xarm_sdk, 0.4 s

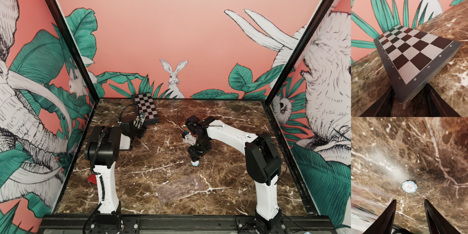R 294 -56 60, -8 7 -99, 65 -75 -11, 55. L 523 264 21, 86 -16 -49, -34 -89 -31, 59. Camera -124 67 878, 64 -1 -77, 0 -100 2
right.set_servo_cartesian([293.8, -55.6, 59.8, -174.0, 0.6, 41.0])
right.set_gripper_position(505)
left.set_servo_cartesian([522.7, 264.2, 21.2, -148.1, -54.7, -48.0])
left.set_gripper_position(532)

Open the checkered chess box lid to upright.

right.set_servo_cartesian([293.8, -55.5, 59.9, -174.0, 0.6, 41.0])
right.set_gripper_position(500)
left.set_servo_cartesian([536.0, 257.7, 29.5, -123.9, -44.7, -67.4])
left.set_gripper_position(477)
